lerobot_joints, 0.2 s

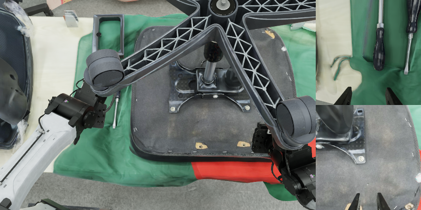R joints 21 59 41 -33 14 15, 283 -242 155, 66 1 -75, 1 -100 0, 24. L joints -21 85 62 -54 -20 -16, 299 257 126, 32 25 -91, 0 -97 -26, 47. Camera 62 37 909, 33 2 -94, 7 -100 0
{"right_j1.pos": 21.3, "right_j2.pos": 59.3, "right_j3.pos": 41.3, "right_j4.pos": -32.7, "right_j5.pos": 13.8, "right_j6.pos": 15.4, "right_grip.pos": 26, "left_j1.pos": -21.3, "left_j2.pos": 84.5, "left_j3.pos": 61.8, "left_j4.pos": -54.1, "left_j5.pos": -20.0, "left_j6.pos": -16.4, "left_grip.pos": 49}

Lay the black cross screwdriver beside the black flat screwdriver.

{"done": true}
